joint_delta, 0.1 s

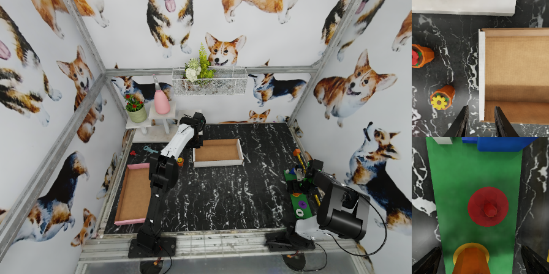R joints -29 83 39 -34 0 -23, 229 -428 21, 18 -11 -98, -10 -99 9, 91. L joints -23 134 130 -75 -6 -23, 466 125 121, 23 3 -97, 1 -100 -3, 29. Camera -121 78 895, 65 -3 -76, -4 -100 0

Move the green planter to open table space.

R461540525490447466501 L501497512490504497501
